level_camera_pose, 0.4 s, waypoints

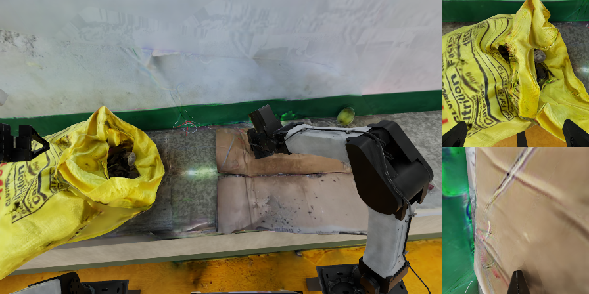R 107 670 449, -20 84 51, 23 55 -81, 0. L -419 375 245, -2 88 48, 100 -1 6, 95. Camera 692, -1 84 54, 100 2 0
R527668362480584551523555419000 L395594311498588548600499506095

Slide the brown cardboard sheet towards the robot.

R528670352481589541527545415000
